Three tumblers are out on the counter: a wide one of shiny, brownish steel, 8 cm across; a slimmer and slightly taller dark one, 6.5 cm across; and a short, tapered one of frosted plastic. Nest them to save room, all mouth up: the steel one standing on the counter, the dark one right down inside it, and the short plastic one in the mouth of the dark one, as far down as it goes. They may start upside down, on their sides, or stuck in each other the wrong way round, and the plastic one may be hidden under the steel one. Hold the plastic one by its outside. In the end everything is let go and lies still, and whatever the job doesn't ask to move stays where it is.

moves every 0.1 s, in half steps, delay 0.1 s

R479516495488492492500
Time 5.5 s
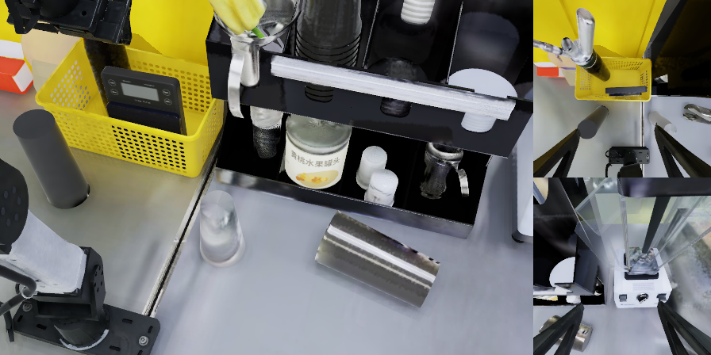C554 R594615350523556580596502472092 L443617391510590543597502474092

R455532489477484485500
R439544485471476479500
R440544483470474473500
R444548483468472472500
R447550484467472470500
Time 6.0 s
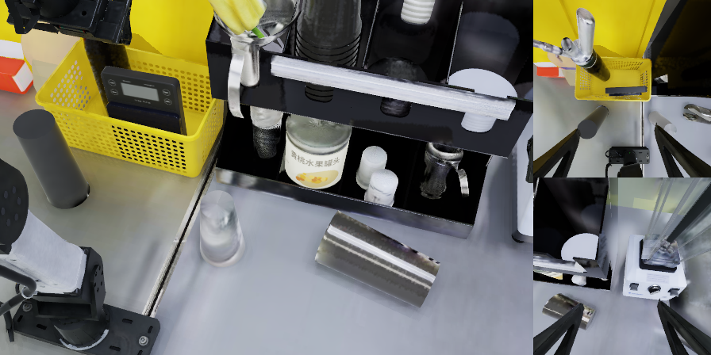C554 R582623348514567573599493487092 L443617391510590543597502474092

R448552488467472470500
R449554490467472470500
R450552493468474472500
R449556496466474472500
R448554499468476472500
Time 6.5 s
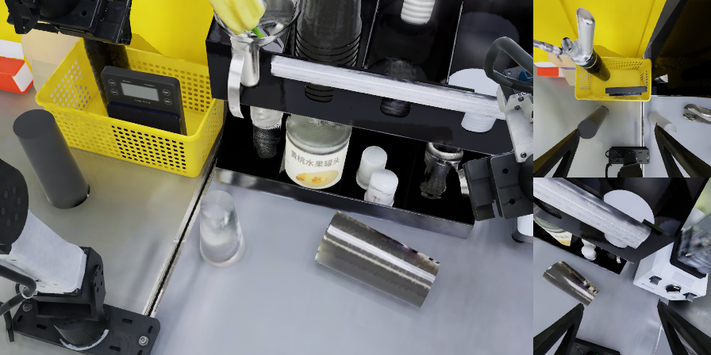C554 R567634345510581559596477516092 L443617391510590543597502474092

R447552501470476473500
R468532501483488479500
R467532504484488480500
R458536503481484479500
R463532504483486483500
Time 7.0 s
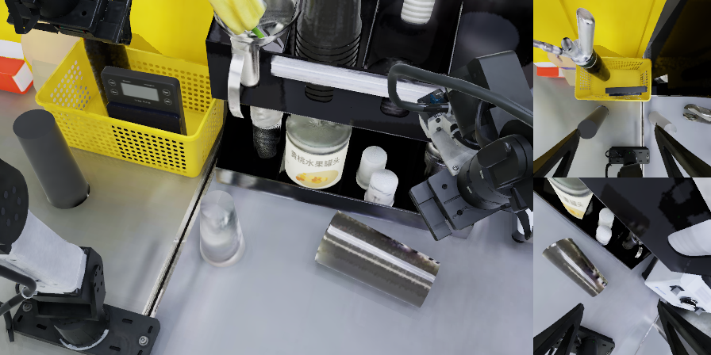C554 R556644345513589543587469538092 L443617391510590543597502474092

R459532505482486481500
R452532508482484481500
R457524510485486484500
R453520516487486484500
R444520517486484482500
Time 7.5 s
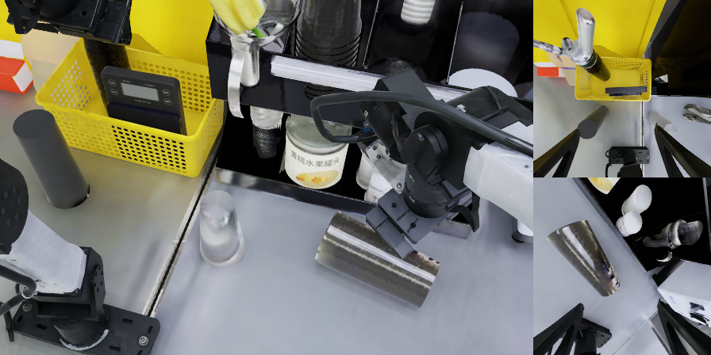C554 R547655344520594528577468555092 L443617391510590543597502474092

R451518519490486485500
R451524517485486484500
R445526519483482483500
R450520519489484487500
R455524515486484486500
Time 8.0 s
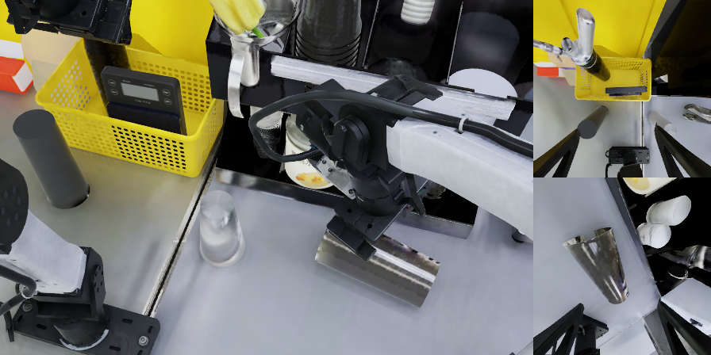C554 R537663346528594517566468568092 L443617391510590543597502474092

R455516515489484487500
R451518519487482488500
R465514514492484490500
R471508513493486492500
R471504513493486494500
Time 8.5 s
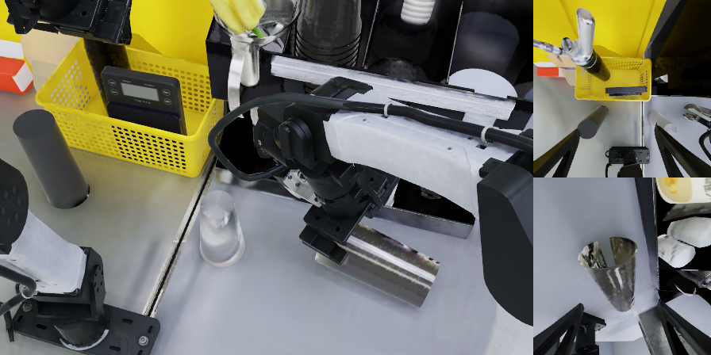C554 R530669347535593509558471576092 L443617391510590543597502474092

R471506513493486494500
R474508510493486494500
R476506509493486494500
R474504510494486496500
R474504510496486495500
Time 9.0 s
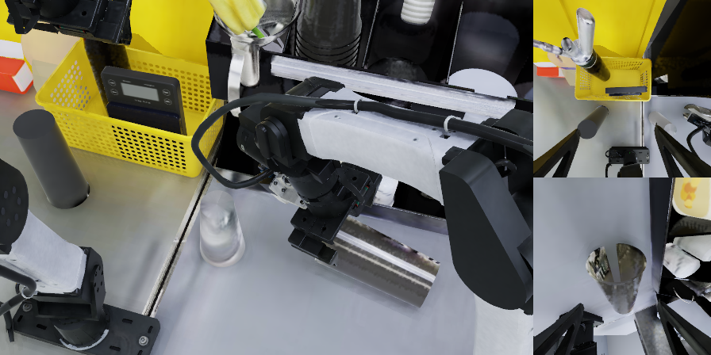C554 R526671348539592505552473581092 L443617391510590543597502474092

R476504509496488495500
R481502507497490497500
R486500508499492498500
R490496506499492498500
R490494506500494500500
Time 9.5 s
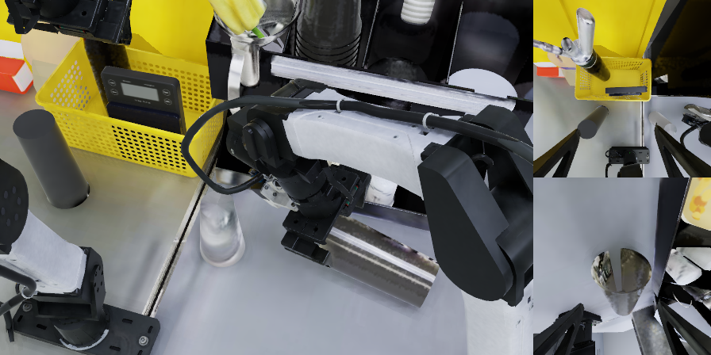C554 R525673348540591504549475583092 L443618391510590543597502474092

R490496508500494500500
R488496509502494499500
R491498505
R494498502
R499498503
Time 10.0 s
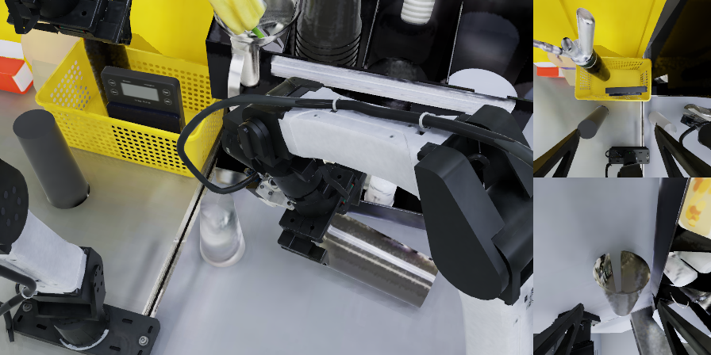C554 R523672349540591505547475584092 L443618391510590543597502474092

hold
hold
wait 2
R510518503
R519534505
R532552500497502499500
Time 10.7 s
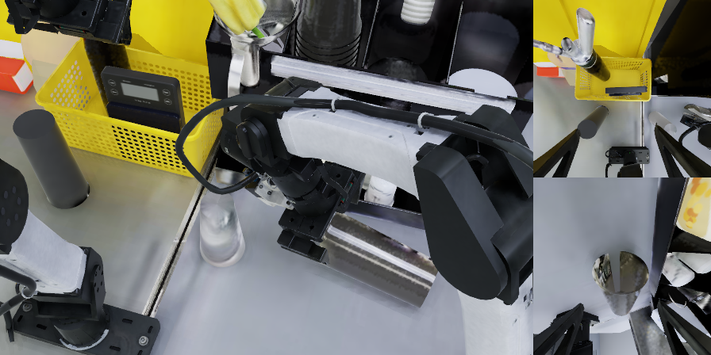C554 R523673349540591507546474585092 L443618391510590543597502474092

R541558495494502496500
R544552496494504496500
R533538496494502496500
R529534493494502496500
R528534494
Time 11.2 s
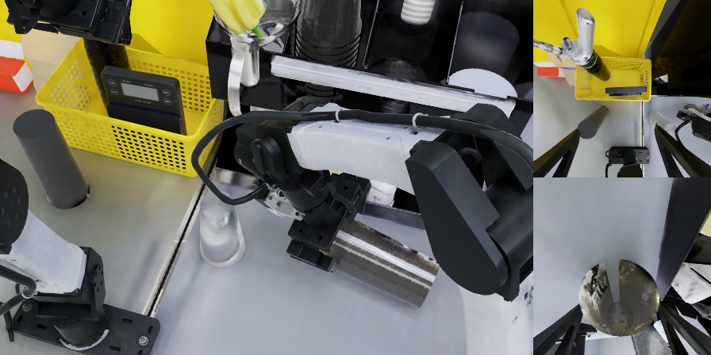C554 R526681350540591506546474585092 L443618391510590543597502474092

R529534493
R528532494497504497500
R528528494
R525528493
R527528492497502497500
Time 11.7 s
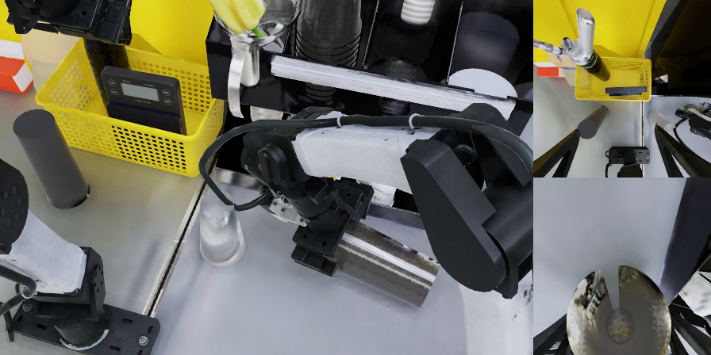C554 R528685350540592507546474585092 L443618391510590543597502474092

R525524493497502497500
R524518491494502496500
R521514492495504498500
R519514493
R517512494
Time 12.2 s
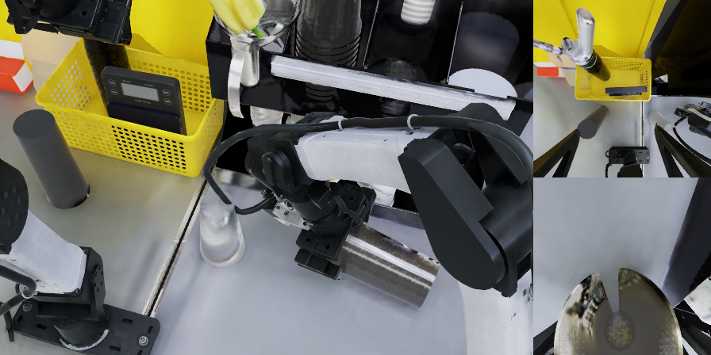C554 R529687350540591506546474585092 L443618391510590543597502474092

R516512492
R512510493
R507506495
R503504497
hold
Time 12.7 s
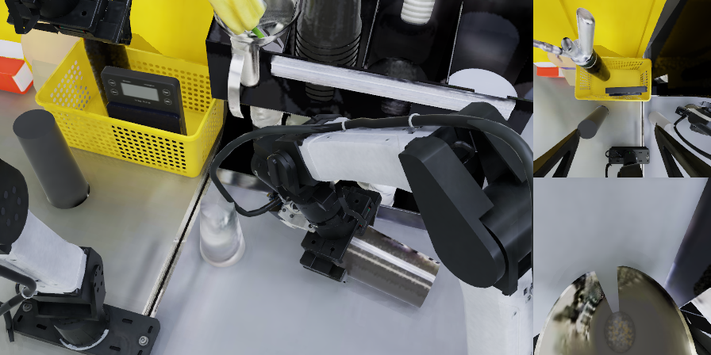C554 R531688350541591504547475585092 L443618391510590543597502474092

hold
hold
R498500501500500500471
R498500501500500500471
R498500501500500500485
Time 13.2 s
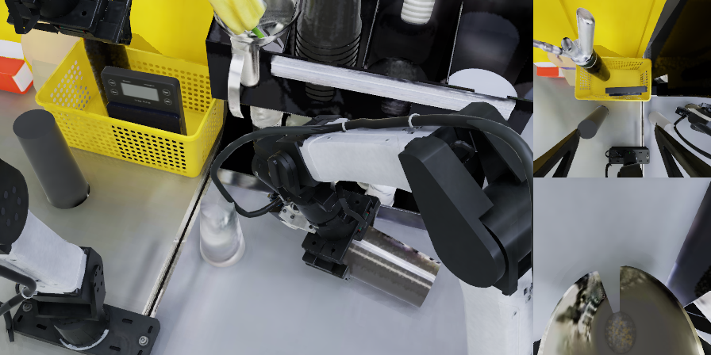C554 R532689349541591504547475585079 L443618391510590543597502474092

R498500501500500500485
R498500501500500500485
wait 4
R498474501 L499504498
R498446501 L496506495497500499500
R489420504507502508490 L495508493
R477402513518506519490 L497508493497502499500
R478412515521506522490 L497506493
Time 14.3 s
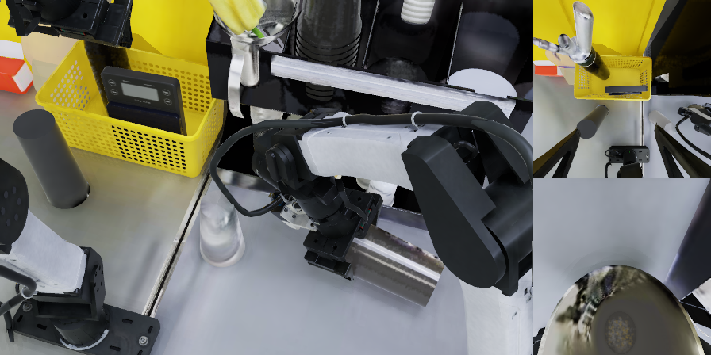C554 R532684348542591500547478585079 L443619391510590542597502474092

R470418512527510530490 L497504493497502499500
R465432503527512537490 L496506491
R462436495530514544490 L494510490497502497500
R463440487531514546490 L493510488497502497500
R466448479528512545490 L495508487497502497500
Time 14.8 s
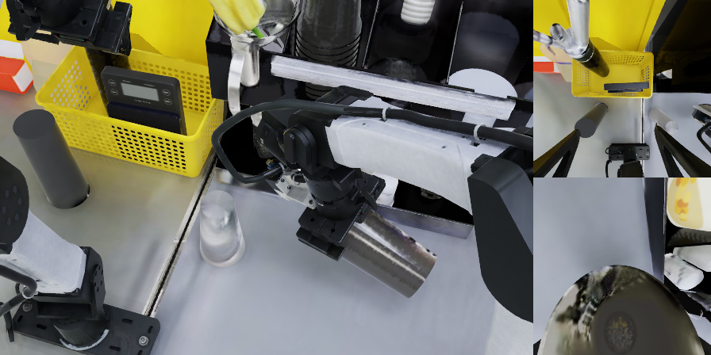C554 R526673350523596512556476579079 L442621390510592539597501474092

R465452477527510543490 L496508484497502497500
R463456476527508543490 L494508483497502497500
R464456478527508543490 L494508483497502497500
R465458481528508545490 L494508483497504497500
R466460483528508545490 L495508481
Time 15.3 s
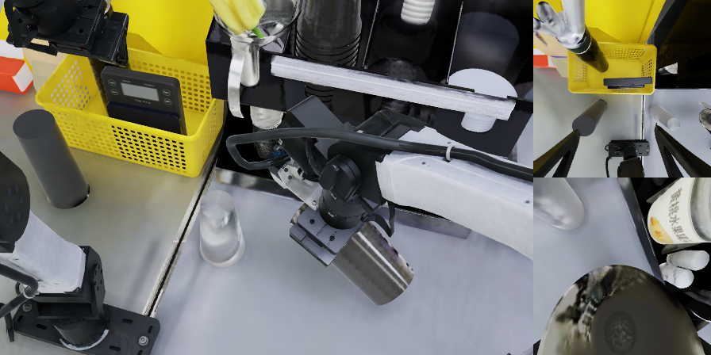C554 R519667348497595530567479572079 L441625388510593534597499474092

R467460487527506543490 L495508481499504496500
R468460489527506543490 L495508481499504496500
R468462495529506542490 L493508481496504495500
R471462496529506542490 L493510481496504495500
R473462497527506543490 L495512481496504495500
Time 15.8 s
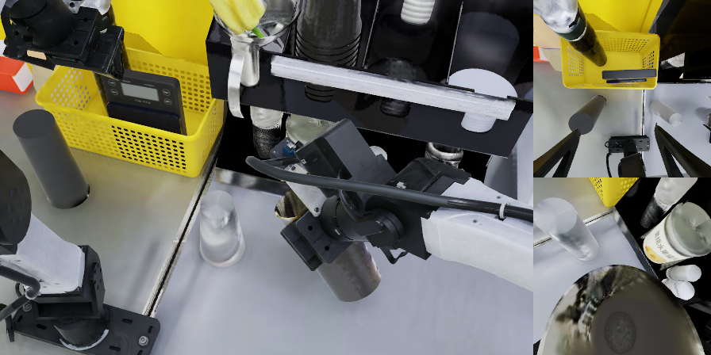C554 R512662348474583550574484566079 L439629386511595529596497473092

R474464499527506543490 L495514481496504495500
R477464500527506543490 L495512481496502495500
R478466500527506541490 L494510479497502497500
R482470498528506540490 L497510480499504496500
R484470498529506542490 L495510481499504496500
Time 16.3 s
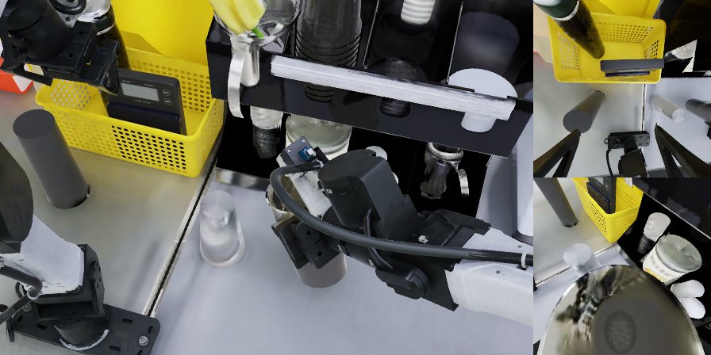C554 R507658351456561566579492561079 L437633383512596523596494473092

R496486495521508533490 L496506484
R502498495512508521490 L499500487500502496500
R504502494510506515490 L500496489
R501498497509504513490 L501496491
R501504497506504510490 L501496491
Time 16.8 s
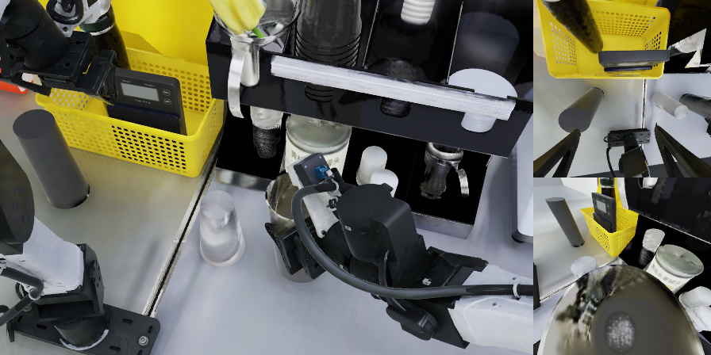C554 R506659351448543574581498558079 L436636381513597520596492472092

R499506498506504510490 L501496491503502497500
R499502498506504510490 L499496492
R499498496505504509490 L501494491
R499492496503504507490 L502494493
R499486498503504507490 L502492493
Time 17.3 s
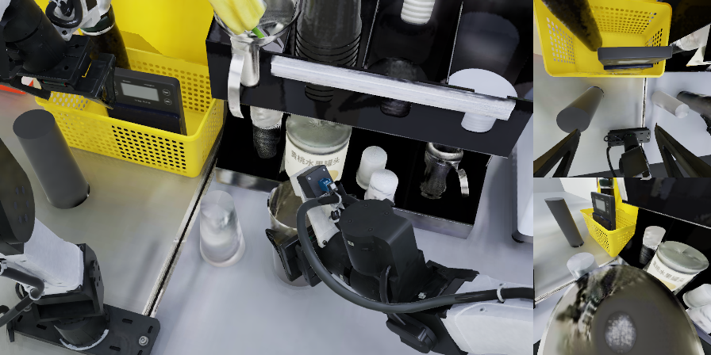C554 R506663351448541575582498558079 L436636380514597519596492472092

R500482500505504509490 L502492495
R497482499505502507490 L502492495
R497484499505502507490 L502492495
R497484499502502506490 L502492495
R500486500502502506490 L501496497
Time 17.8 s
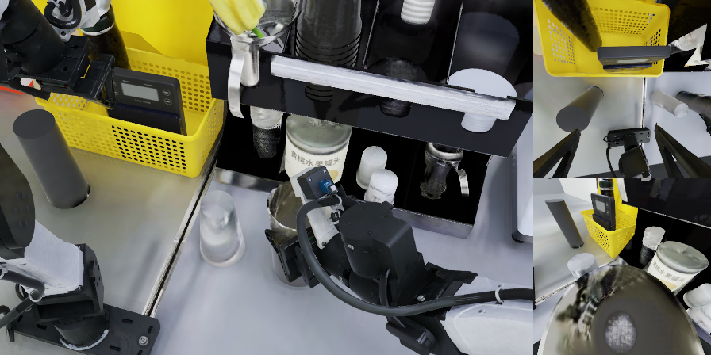C554 R506663351448540575582499557079 L436636380514597521596492472092

R500486500
R500490500
R500496500
hold
hold
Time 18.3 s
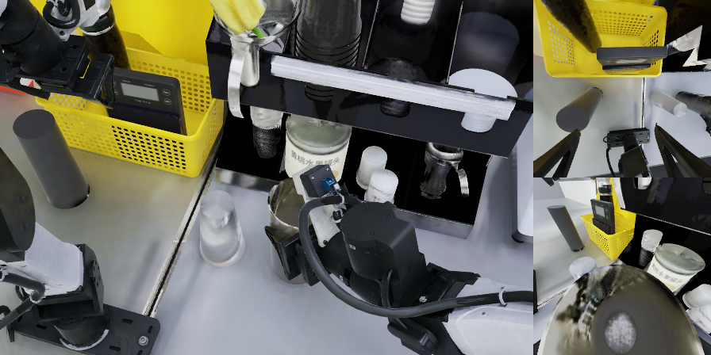C554 R506661351448538576583500556079 L436635380515597521595491471092

R499504498502500499490
R499512498506500498490
R499518498505500496490
R502526499503500492490
R504526499501500491490
R502518499499500492490
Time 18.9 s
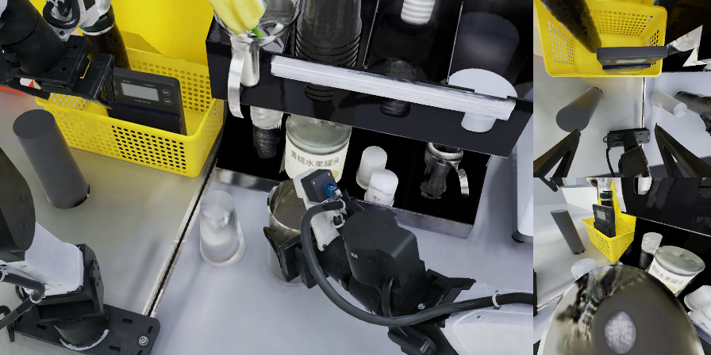C554 R505661350447534578583500556079 L436635380515597521595491471092

R500514500499498492490
R500512500500498494490
R501512502500498494490
R500510500500498494490
R500506500
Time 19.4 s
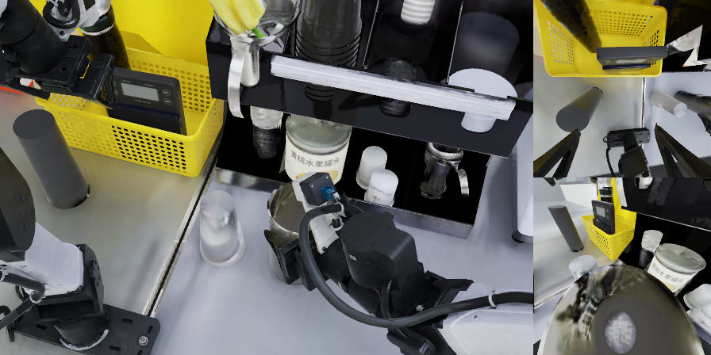C554 R505663350448536578583499556079 L436635380515597521595491471092

hold
R500502500499500498514
R500502500500500500514
R500502500500500500510
hold
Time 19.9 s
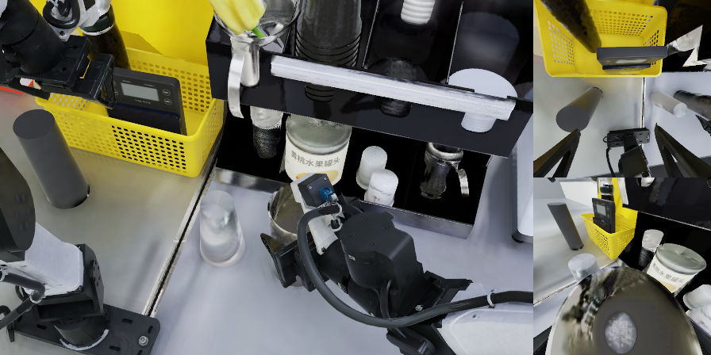C554 R505663350448536577582497557091 L436635380515597521595491471092

hold
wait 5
R508496488 L496500500498498501500
R517490476 L491500499499496503500
R527482464 L487502501499494503500
R529474459 L483502500497494503500
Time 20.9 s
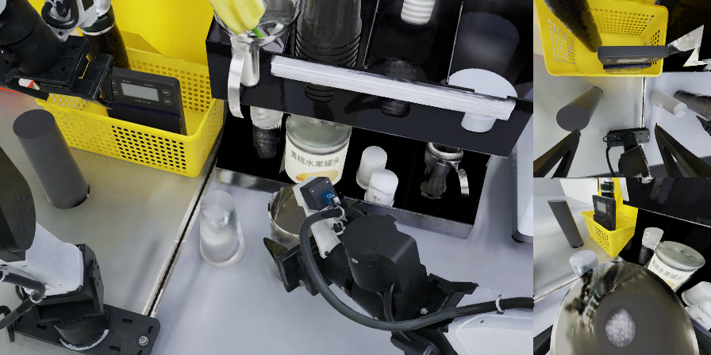C554 R507663348448537577582497557091 L436636379515597521596491472092

R532474455 L481504501498492505500
R533474453 L480504499498492505500
R538472449500504504500 L478504500498492505500
R542468447500506506500 L477506500498490505500
R547456450498510516500 L475506501496490506500
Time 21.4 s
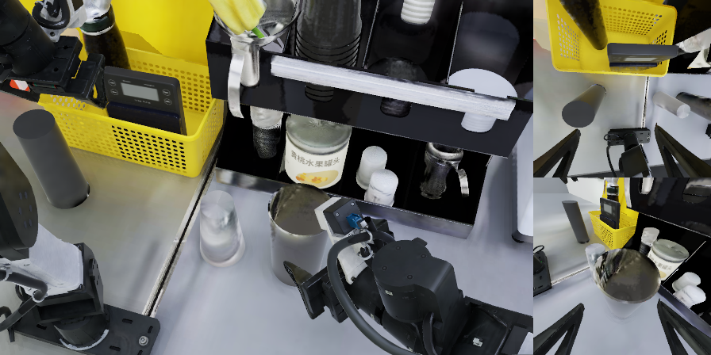C554 R514659337447539575580494559091 L433636379513597521597492477092

R549444455494514524500 L474506499496490506500
R541426480488520537500 L474506499496490506500
R530406501484524547500 L475506501496490506500
R525400514480524553500 L475506501497490508500
R524406517475524552500 L475508501497490508500
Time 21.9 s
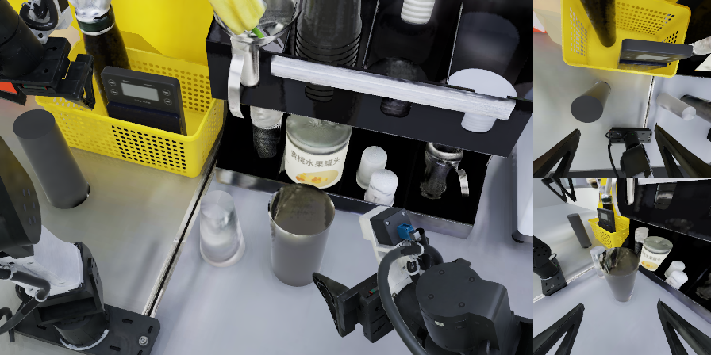C554 R522650330448537577585508553091 L429636379510597521598494483092

R519410516473520553500 L473508502496490506500
R514412514473516553500 L473510502496488506500
R511416513473514553500 L474510504496488506500
R511416511473514553500 L474512504496488506500
R511414511473514553500 L474514506496488506500
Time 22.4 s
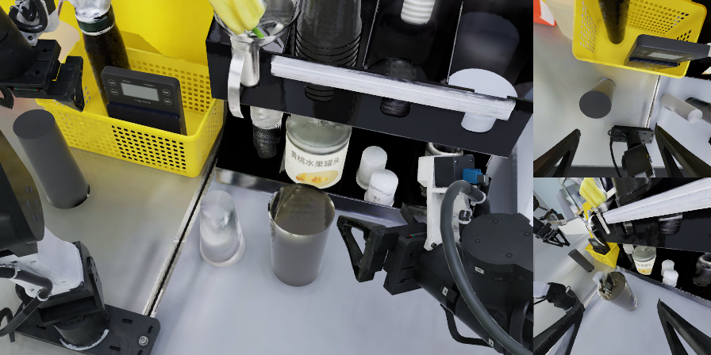C554 R528634336452534581586539534091 L425637378506598521599496488092

R511414511473514553500 L476516505494488507500
R511414511475512552500 L476516505494488507500
R511416511475512552500 L476518505494488507500
R512414508475512552500 L474520506494488507500
R511416506475512552500 L476522505493488505500
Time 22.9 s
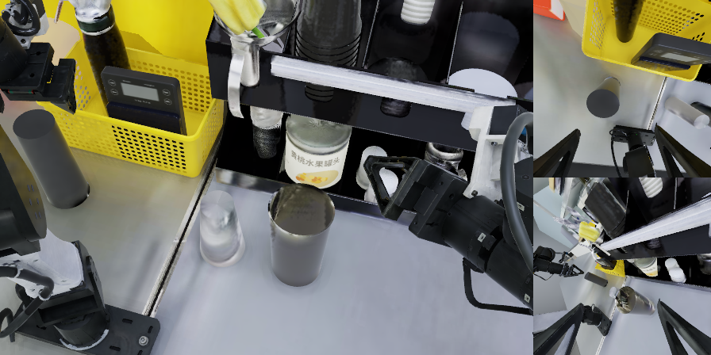C554 R533620341454533582573566514091 L422638378503598520600499494092

R511414506478514554500 L477524507493486505500
R513414506478514554500 L479526506495486504500
R513420506478514549500 L481526505494486502500
R512428504481512544500 L482524505494488502500
R507438502485508538500 L484520504494490502500
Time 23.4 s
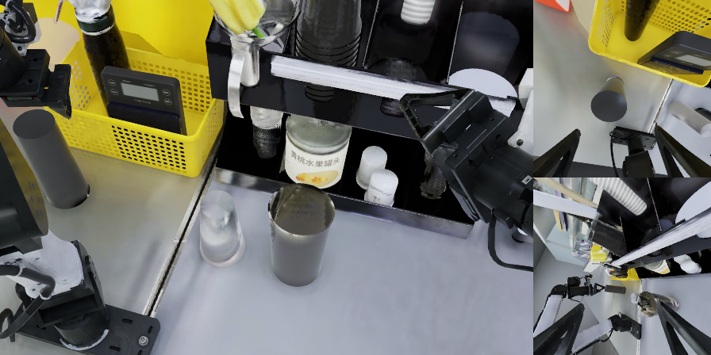C554 R538606344455532583552585495091 L419642378500598519600499501092

R504454499492504529500 L489516504494492502500
R502460495492504524500 L489516504494494502500
R502462495493504522500 L490516506495494504500
R506460498495504519500 L490516506494494502500
R507464497494504517500 L490514506494494502500
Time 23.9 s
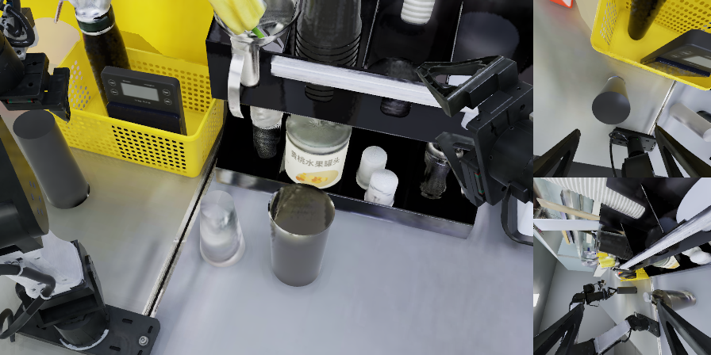C554 R540599346455531584537592486091 L418644378500598518600500504092

R506466498496504517500 L490514506496494501500
R503464497496504517500 L489514504496494501500
R505466496496504517500 L491514504496494501500
R505468496497504514500 L491512505497494503500
R504476494499502509500 L491510505497496503500
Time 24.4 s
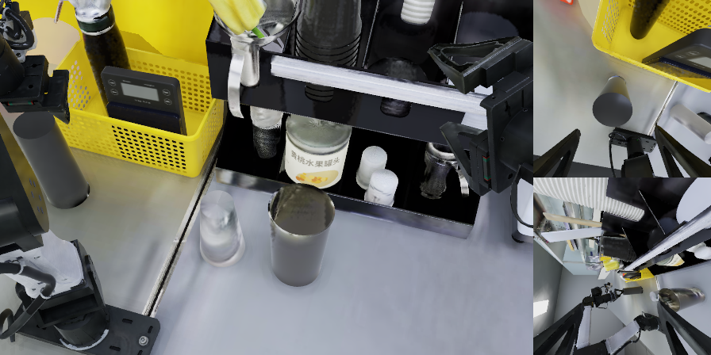C554 R541596347455531584531593482091 L418645378500598518600500505092

R501480491500500506500 L493508505497496503500
R501482491 L493506505
R502480493 L493508505
R502480493 L495506504
R500486494 L497506503
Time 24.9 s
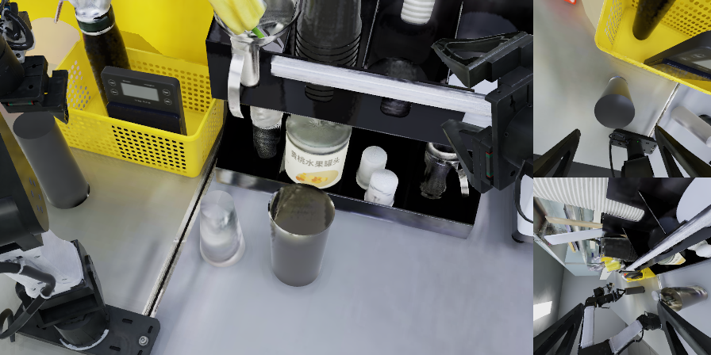C554 R541594346455530584528594481091 L417645378498599517600501507092

R499494496
hold
hold
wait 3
L500520504
L497538510
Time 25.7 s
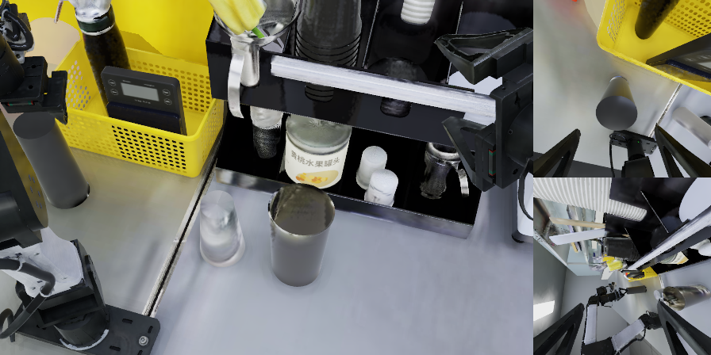C554 R541593346454530584527594481091 L416646379497599517600501508092

L498556507
L500556506
L501550504
L501534502
L502526499
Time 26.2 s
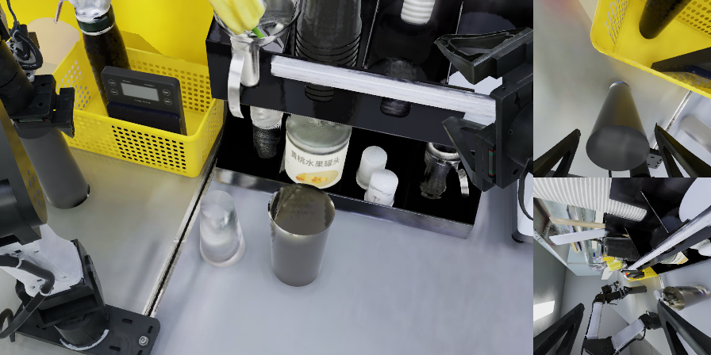C554 R541593346454530584527594481091 L415657381497599517600501508092

L503524501
L503524501
L503522501
L503518501
L503518501
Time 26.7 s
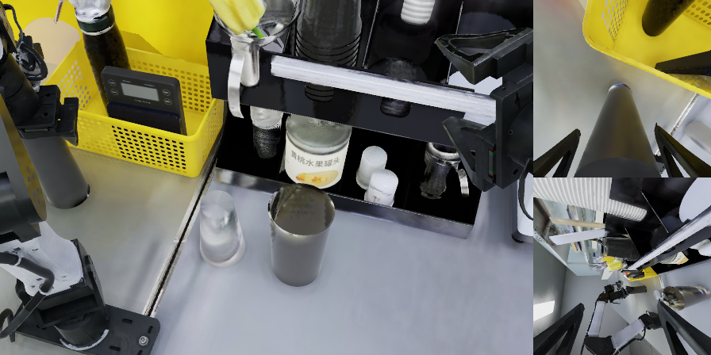C554 R541593346454530584527594481091 L415662382497599517600501508092

L503518501
L504516500
L504510500
L504504500
hold
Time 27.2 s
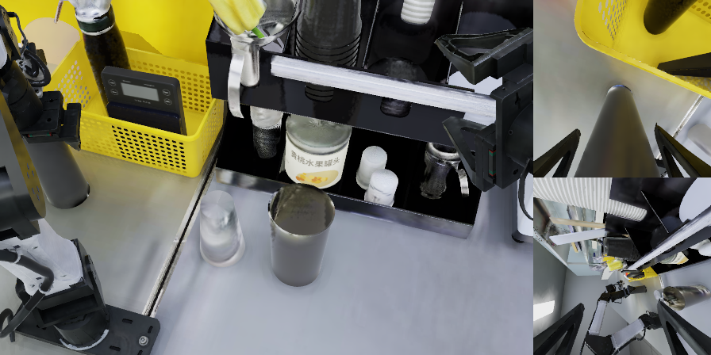C554 R541593346454530584527594481091 L415665382497599516600501508092

hold
L502500499497502499460
L502500499497502499460
L500500500499502498472
L500498500500502500487
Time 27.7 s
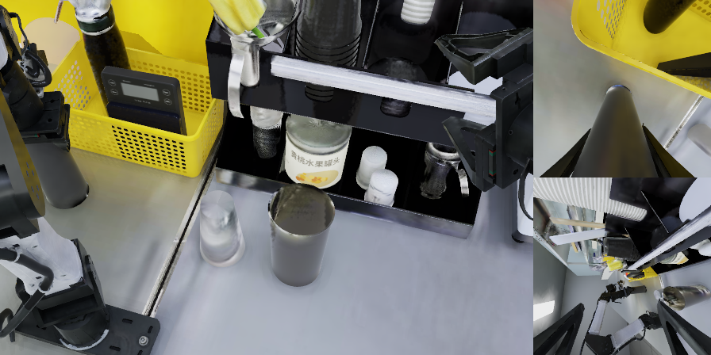C554 R541593346454530584527594481091 L415665382498599516600501508058

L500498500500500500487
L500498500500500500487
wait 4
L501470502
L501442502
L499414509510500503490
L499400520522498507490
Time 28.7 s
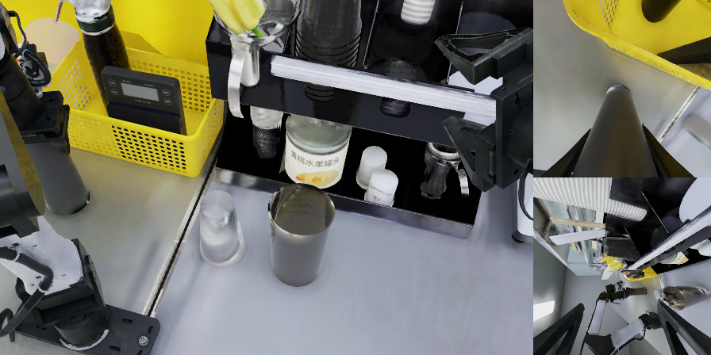C554 R541593346454530584527594481091 L416660380499599511600500508058

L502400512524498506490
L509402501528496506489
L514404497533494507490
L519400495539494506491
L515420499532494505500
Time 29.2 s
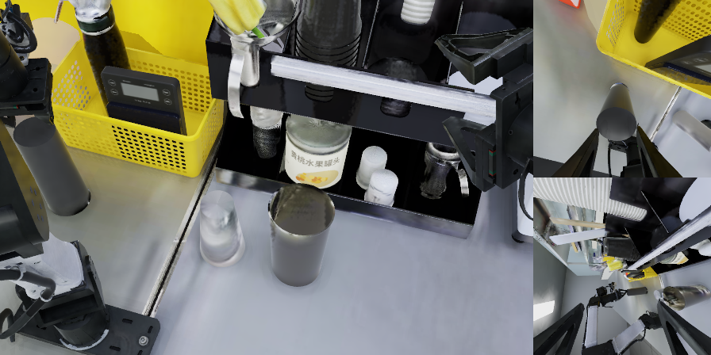C554 R541593346454530584527594481091 L418644379495597522600503509045

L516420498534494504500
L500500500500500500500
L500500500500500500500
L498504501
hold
